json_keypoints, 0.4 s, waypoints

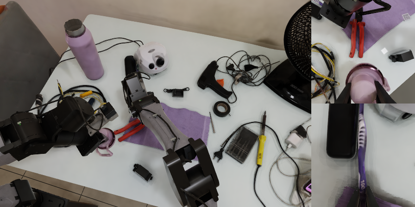R 460 80 20, 54 19 -82, 43 -90 7, 9. L 241 132 158, 39 -28 -88, -59 -81 -1, 37. Camera 83 -87 772, 45 13 -89, 28 -96 0
{"right": {"points": [395.3, 56.7, 118.3, 454.0, 92.8, 19.0, 466.5, 66.5, 21.1]}, "left": {"points": [194.1, 165.3, 263.7, 223.8, 109.1, 158.1, 257.3, 154.7, 158.4]}}

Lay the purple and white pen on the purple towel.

{"right": {"points": [314.8, 0.3, 182.7, 386.1, 34.9, 92.1, 393.8, 16.4, 93.3]}, "left": {"points": [300.4, 201.5, 309.7, 364.2, 182.8, 209.2, 368.5, 202.3, 210.3]}}
